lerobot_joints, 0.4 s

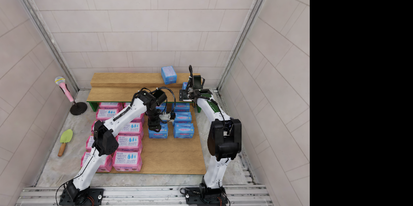R joints 5 109 92 -31 5 6, 520 -277 176, 67 -4 -74, 6 100 0, 92. L joints -44 141 144 -84 11 45, 337 -75 123, -2 -25 -97, 100 -3 -1, 74. Camera -105 -59 860, 64 0 -77, -1 -100 -1
{"right_j1.pos": 4.8, "right_j2.pos": 108.7, "right_j3.pos": 92.4, "right_j4.pos": -31.4, "right_j5.pos": 4.8, "right_j6.pos": 5.9, "right_grip.pos": 100, "left_j1.pos": -44.2, "left_j2.pos": 140.8, "left_j3.pos": 144.2, "left_j4.pos": -83.9, "left_j5.pos": 10.8, "left_j6.pos": 45.3, "left_grip.pos": 79}

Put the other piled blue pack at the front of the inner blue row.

{"right_j1.pos": 4.4, "right_j2.pos": 108.7, "right_j3.pos": 92.5, "right_j4.pos": -30.2, "right_j5.pos": 4.3, "right_j6.pos": 5.9, "right_grip.pos": 100, "left_j1.pos": -44.2, "left_j2.pos": 140.8, "left_j3.pos": 144.2, "left_j4.pos": -83.9, "left_j5.pos": 10.8, "left_j6.pos": 45.3, "left_grip.pos": 80}
